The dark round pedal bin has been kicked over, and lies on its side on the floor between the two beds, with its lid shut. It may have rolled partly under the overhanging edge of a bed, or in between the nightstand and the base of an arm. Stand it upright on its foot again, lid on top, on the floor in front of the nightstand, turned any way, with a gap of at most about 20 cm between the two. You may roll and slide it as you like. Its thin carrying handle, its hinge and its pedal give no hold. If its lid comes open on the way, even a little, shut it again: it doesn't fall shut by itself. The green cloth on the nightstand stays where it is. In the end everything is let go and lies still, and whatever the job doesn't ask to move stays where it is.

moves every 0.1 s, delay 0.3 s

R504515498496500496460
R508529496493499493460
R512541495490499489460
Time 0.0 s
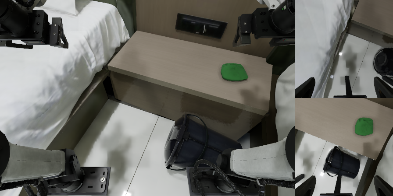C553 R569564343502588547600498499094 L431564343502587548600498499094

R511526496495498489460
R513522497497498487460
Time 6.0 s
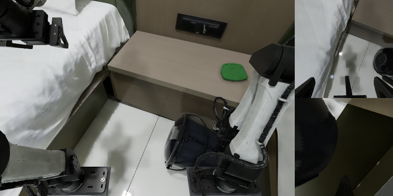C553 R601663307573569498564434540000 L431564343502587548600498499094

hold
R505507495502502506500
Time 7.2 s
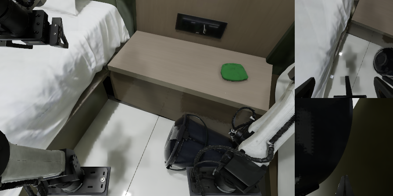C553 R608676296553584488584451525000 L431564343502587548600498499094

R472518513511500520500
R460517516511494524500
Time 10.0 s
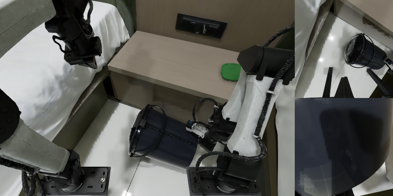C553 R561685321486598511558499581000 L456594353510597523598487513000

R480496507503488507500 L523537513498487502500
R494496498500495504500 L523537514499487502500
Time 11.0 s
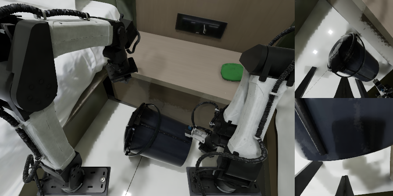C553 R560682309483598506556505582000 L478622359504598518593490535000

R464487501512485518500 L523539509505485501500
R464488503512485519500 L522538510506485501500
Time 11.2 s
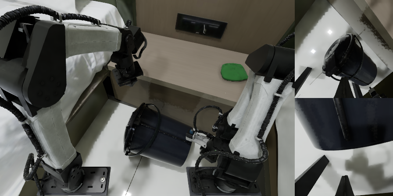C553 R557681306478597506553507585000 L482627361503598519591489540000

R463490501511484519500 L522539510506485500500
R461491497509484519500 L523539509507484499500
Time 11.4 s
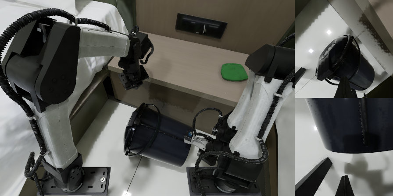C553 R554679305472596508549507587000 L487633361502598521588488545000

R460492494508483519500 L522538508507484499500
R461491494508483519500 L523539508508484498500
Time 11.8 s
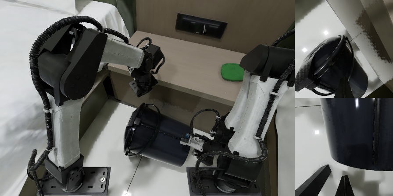C553 R547679305461592509536506593000 L496644363502597526582484554000

R462493494508482520500 L512527506507487498500
R460495495509480522500 L503515506505490500500
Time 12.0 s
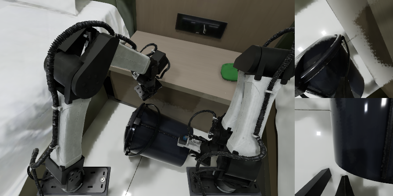C553 R543679304456589508529506596000 L501650364502596529579480559000

R468495500509485519500 L497506506504493501500
R470496503510486518500 L494505505503495503500
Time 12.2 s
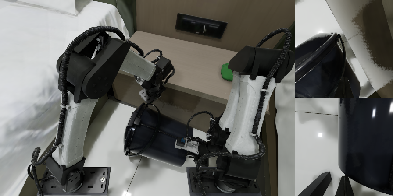C553 R539679303451587505521506598000 L505655363503595532575477562000

R471496503510486518500 L493505503502497503500
R471498501509485518500 L493506502501497504500
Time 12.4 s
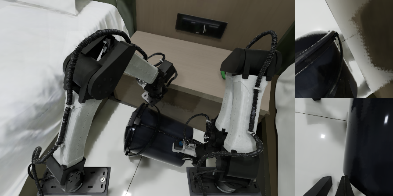C553 R535680301445584501512507599000 L506655364504594534573475564000

R477495502508489516500 L494506500501498503500
R479494501507491515500 L495506499
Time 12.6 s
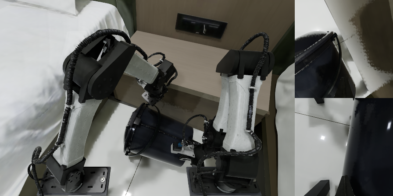C553 R533680301442581501506504600000 L506655365503594535572474564000

R480494499507491514500 L497503499
R479496498506491514500 L498502499
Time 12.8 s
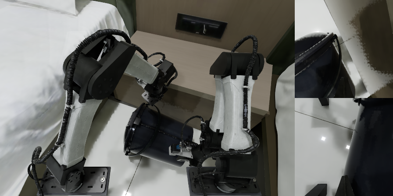C553 R530681301438579499500501600000 L505656365501593536571475565000

R479496498506491514500 L498502498
R480496499506491514500 L499502498
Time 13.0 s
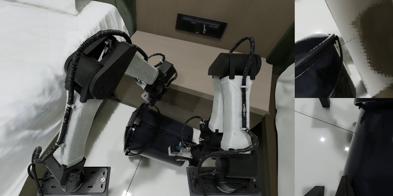C553 R529682301437578499498500600000 L505656365500593536571475565000

R480496498506491514500 L500501498
R483494499505493513500 L500501499
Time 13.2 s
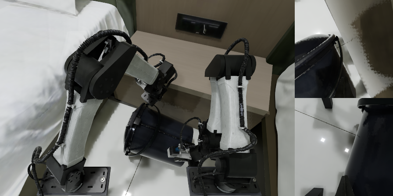C553 R528683300436576497494499600000 L505656365500593536571475565000

R485493499504495512500
R487491500503496511500
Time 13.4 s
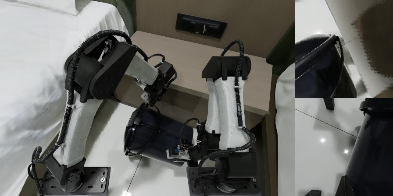C553 R526683300434575496491497600000 L505656365500593536571475565000

R488492499503497511500
R488492498502497510500
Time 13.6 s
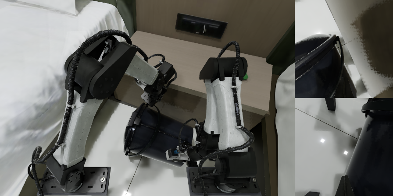C553 R526684300433574496489496599000 L505656365500593536571475565000

R488492498502497510500
R489492499501498509500
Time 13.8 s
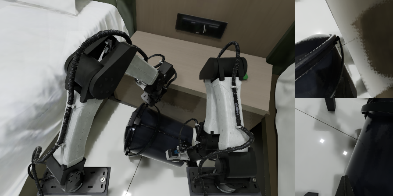C553 R526684300433574496489495599000 L505656365500593536571475565000

R491493500501499508500
R494494500501499506500
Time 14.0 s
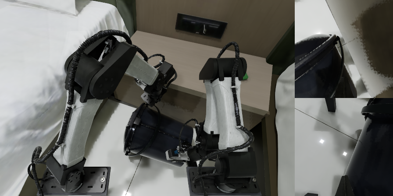C553 R525683300431573496488494599000 L505656365500593536571475565000

R497496499500500503500
R499498500
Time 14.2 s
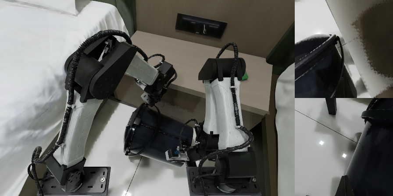C553 R524682300429570496487493599000 L505656365500593536571475565000

hold
hold
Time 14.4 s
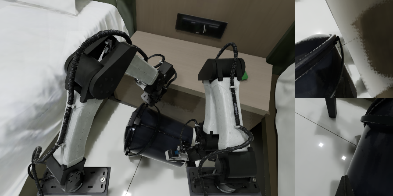C553 R523682300427568495486492599000 L505656365500593536571475565000

hold
R502503501502499499500 L509512498501503502500
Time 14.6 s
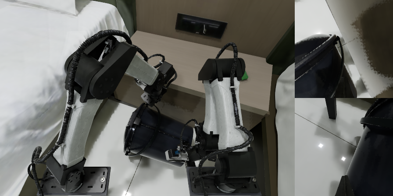C553 R522681300426568495487492599000 L505656365500593536571475565000

R504505503504498498500 L517525497503505504500
R504505503505498497500 L517526497504505504500
R505507505507497496500 L522526498506507505500
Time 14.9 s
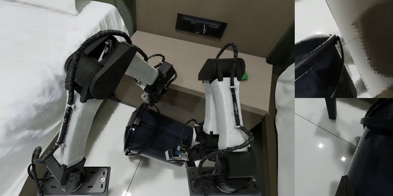C553 R522681300426568495486492599000 L505657365500593536571475565000

R507509506508496495500 L525520504510508505500
R507509504507496495500 L520511509509506504500
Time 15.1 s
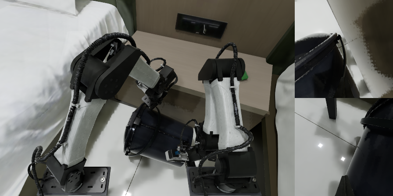C553 R522682300426568496485490598000 L506665361497594534574479564000

R508511506509496493500 L518512508510508508500
R510513508511495492500 L517511508511509511500
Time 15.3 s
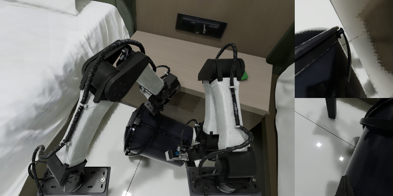C553 R522682301426568497483487598000 L509670360496593536577480561000

R511514510512495491500 L514511508511511515500
R512514511513494491500 L509511503509512518500
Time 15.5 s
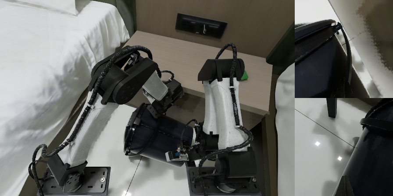C553 R523682301427568497481483597000 L511674358494593537580482558000

R513514512512495491500 L498509501505513520500
R514515512511496490500 L488510499501513522500
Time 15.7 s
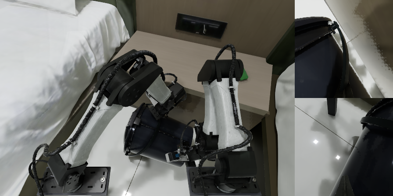C553 R523683302428569499478479595000 L514677360492590543583482553000

R516515509508499490500 L477512496494513523500
R519517510506502489500 L468516492488514523500
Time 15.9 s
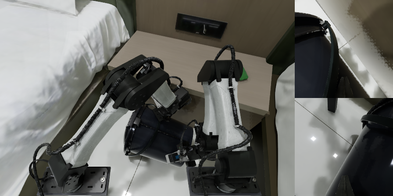C553 R524685303429571501475474593000 L516678360489587548587485547000

R523518512503507488500 L458519486482513522500
R526519513500510488500 L448522482477513521500
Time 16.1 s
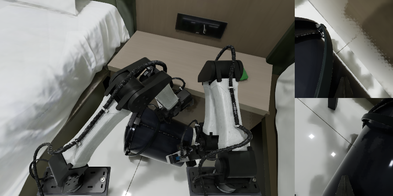C553 R524685303429571501473472592000 L516678362486585551590490542000

R529521515498515487500 L439525477472511519500
R531523516495518487500 L435528469469510519500
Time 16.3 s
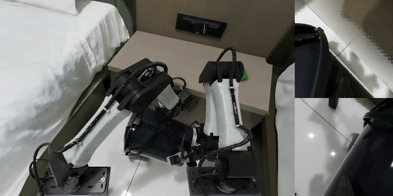C553 R525686303430571502475472593000 L516679362485585550593495536000

R531523516493520489500 L437529461468509517500
R531522517493521490500 L441527455468509516500
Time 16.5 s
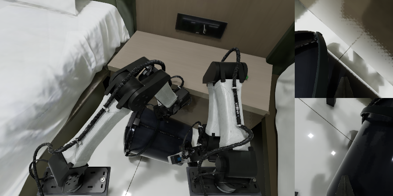C553 R528687304432573506480474594000 L511679364483587547594500533000

R530521518493522492500 L445526450468507514500
R529519517492522493500 L448525448468506513500
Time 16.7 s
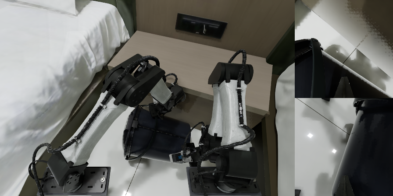C553 R531689305434574509488478597000 L505681365481589541595506531000

R527517517492522495500 L453523447468504510500
R526517517492523496500 L458521449468503507500
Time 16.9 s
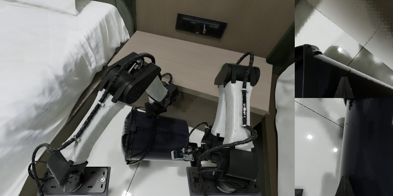C553 R535691307436576513499482598000 L499683364479591536595511528000

R524516518491523498500 L462520450468500504500
R522515519491523500500 L465519451467499501500
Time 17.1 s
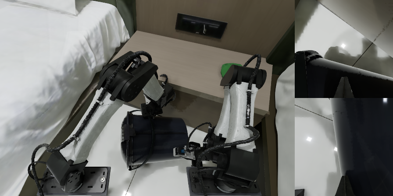C553 R538693309438576517509485598000 L494685361477593528595516526000

R520513522492522501500 L468519450466496499500
R518511523493521503500 L471518448465495497500
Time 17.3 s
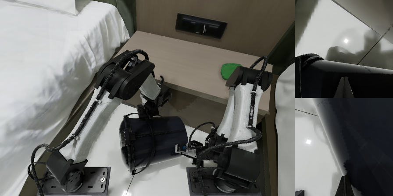C553 R540695311439577521520489597000 L490686359476595520595519525000

R515509523494519504500 L477515447465493495500
R512507523495517506500 L482512448465492494500
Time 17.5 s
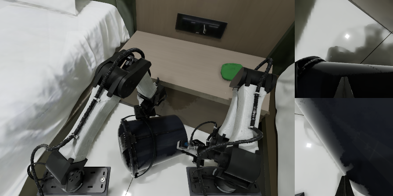C553 R543696314441577525530492595000 L486689357477597511595520526000

R508504522495515507500 L487508450467491493500
R506503520496514508500 L490505453468490492500
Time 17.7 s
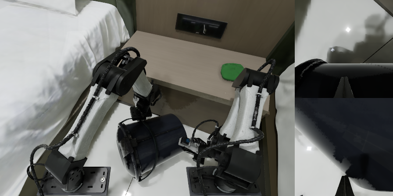C553 R545698317442577528538495592000 L482691353479598500594520528000

R503501519496513508500 L493501454469490491500
R502501518496512509500 L494499456470489490500
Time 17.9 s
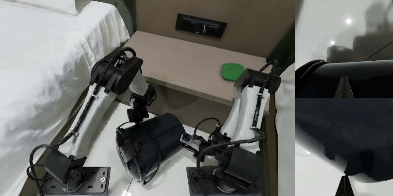C553 R547699321442576531544497590000 L479694350482598488593521531000

R501501518495511509500 L497497456470488490500
R500501518495510508500 L498494457471487489500
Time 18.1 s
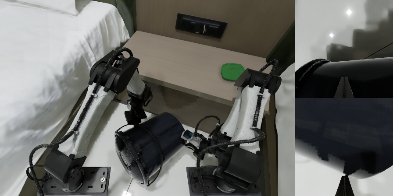C553 R547699324442574533549500587000 L477695347487597478592520534000

R499501515495509508500 L501493458471486489500
R497501513494508508500 L502490459471486489500
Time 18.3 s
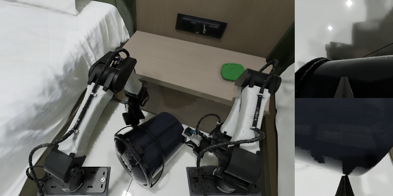C553 R548699327441573535553502585000 L476697344493595469590519538000

R496501513494507508500 L504489460472485489500
R495501513494507508500 L505488461472485489500
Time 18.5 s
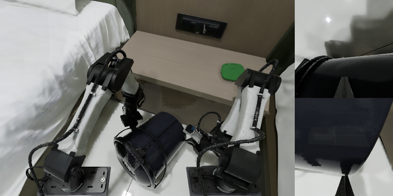C553 R548699330441571537557505582000 L475698340499592460588519543000

R494500512494507508500 L507486461472484489500
R494501511494506508500 L509485462471483489500
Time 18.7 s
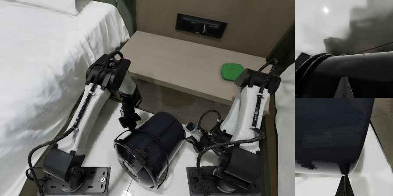C553 R548700332440570538560507580000 L474699338506588453586519547000

R494501511494506508500 L510483462471483489500
R493501511493505508500 L511482463471482489500
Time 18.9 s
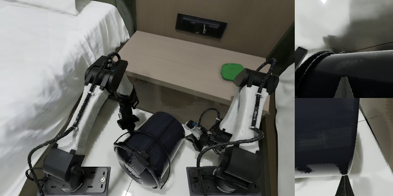C553 R548700335439569539562510578000 L474700334513584447584520551000

R493501509493505508500 L512480465472481490500
R492501508492505508500 L513479468472481490500
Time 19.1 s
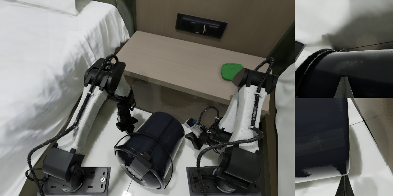C553 R548700337438568540563513576000 L474701331520578441581521555000

R492501507492505508500 L514478471472480490500
R491501508492505508500 L514478474472479491500
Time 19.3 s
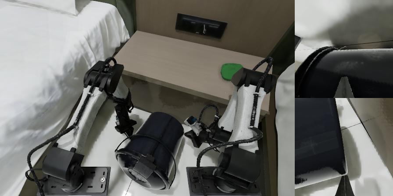C553 R548700340437567540564515575000 L474701328527572437578523559000

R500503503492507504500 L504477480477483494500
R510504498492509501500 L495476487481487498500
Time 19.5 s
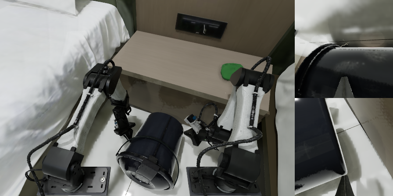C553 R547700342436566540566519573000 L475702325534566433574525562000

R511504488486511502500 L493477491482487499500
R510505481480513503500 L495480491480485499500
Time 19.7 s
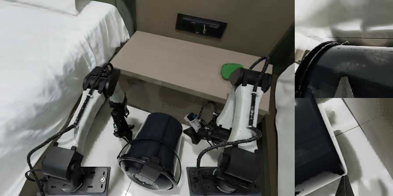C553 R547700343436565540567522571000 L475702322541560431570527566000

R508505475475515504500 L498483488478483498500
R507504473473515504500 L501484485476482497500
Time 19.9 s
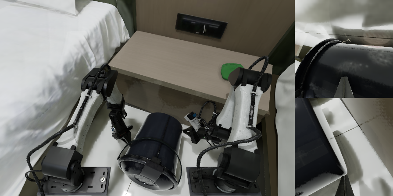C553 R547700343436565540568525569000 L474702322544558432567529568000

R506502472471515503500 L503482485475481497500
R506501474471514502500 L505481488475481497500
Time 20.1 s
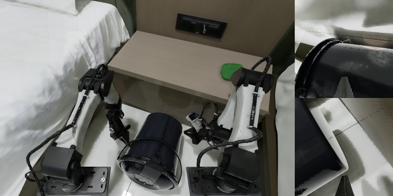C553 R548701340435566538571534562000 L472703322548556432564531571000

R505499475471514501500 L506480490475481496500
R505499475470513501500 L506479492475480496500
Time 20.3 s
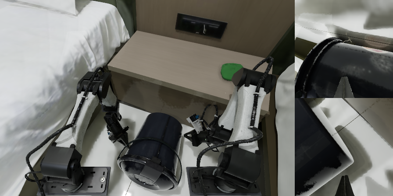C553 R547701335435568533573544553000 L471704320554551432559535573000

R504499473469513500500 L506479491475480496500
R503499471469512500500 L506478492474480496500
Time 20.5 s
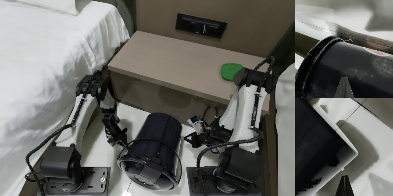C553 R547702332435570528574552543000 L471705319559546434554538575000

R503499471469512499500 L506479493474480496500
R503499471469511498500 L507479494474480496500
